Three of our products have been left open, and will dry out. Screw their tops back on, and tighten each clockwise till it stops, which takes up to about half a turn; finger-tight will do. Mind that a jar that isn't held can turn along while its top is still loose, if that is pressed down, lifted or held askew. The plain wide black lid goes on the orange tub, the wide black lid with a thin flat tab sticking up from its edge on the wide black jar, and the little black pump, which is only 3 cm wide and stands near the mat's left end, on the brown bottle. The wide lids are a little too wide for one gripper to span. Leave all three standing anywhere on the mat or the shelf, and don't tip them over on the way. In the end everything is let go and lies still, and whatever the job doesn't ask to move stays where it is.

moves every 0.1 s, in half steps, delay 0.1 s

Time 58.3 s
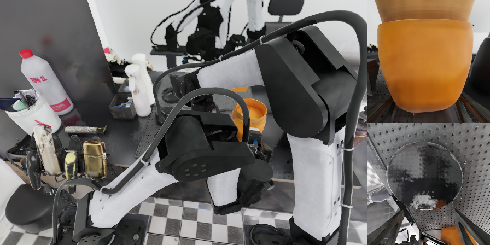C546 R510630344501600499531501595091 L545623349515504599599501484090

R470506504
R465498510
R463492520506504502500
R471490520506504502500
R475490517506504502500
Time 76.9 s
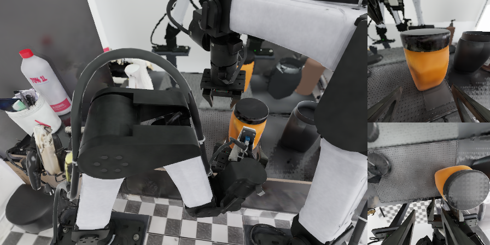C546 R522590352510598515598493479046 L539615337536520591593503462091

R440512528517446489500 L498492500
R439520526515446487500 L500496500
R439528522513444485500
R441536519511444481500
R441540517511444481500
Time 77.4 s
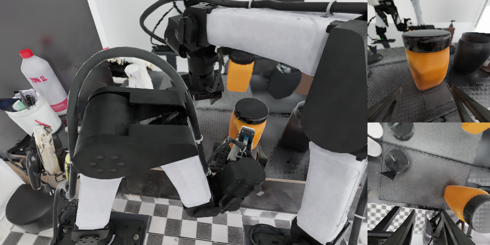C546 R509594358507595529599489511046 L539614336537520591593502462091

R441538517511444483500
R441536517511444483500
R439536518511444483500
R437538516511444481500
R437538514511444481500
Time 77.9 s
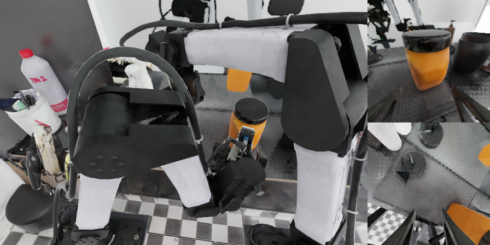C546 R496601362503592540589480540046 L539614336537520591593502462091

R443536513511446481500
R451532511509452483500
R458526508507458486500
R470518504505470490500
R474516504504474492500
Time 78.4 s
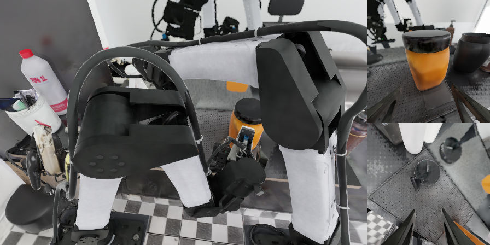C546 R486608365498589546573470562046 L539614336537520591593502462091

R474514504504478492500
R472516504504478494500
R470512504506480494500
R472508506506480496500
R474508504504480496500
